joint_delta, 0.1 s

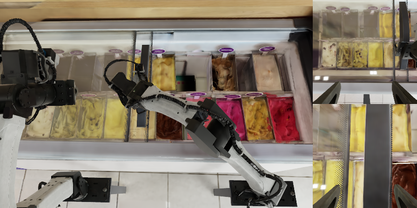R joints 55 144 117 -42 21 52, 369 120 31, 48 7 -87, 2 -100 -7, 83. L joints 3 69 76 -69 2 2, 272 317 273, 46 -1 -89, -1 -100 1, 78. Camera 1 3 891, 35 5 -94, 2 -100 -5

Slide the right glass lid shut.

R497499504495515497501 L500501496505499497501
